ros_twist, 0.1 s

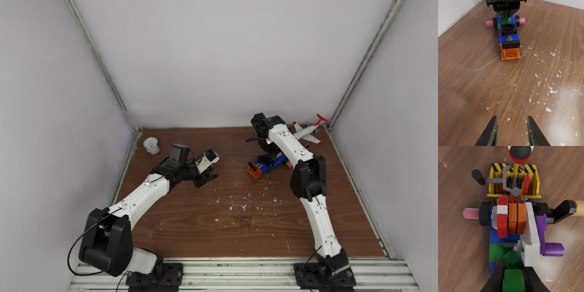R 493 -192 93, 23 -36 -91, -81 -58 2, 22. L 332 92 169, 35 -71 -61, -90 -44 0, 33. Camera -110 37 879, 64 3 -77, 1 -100 -4

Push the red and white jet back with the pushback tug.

right_twist: {linear: {x: -0.006, y: -0.001, z: 0.000}, angular: {x: 0.00, y: 0.00, z: 0.00}}
right_gripper: {position: 0.011}
left_twist: {linear: {x: 0.000, y: 0.000, z: 0.000}, angular: {x: 0.00, y: 0.00, z: 0.00}}
left_gripper: {position: 0.033}
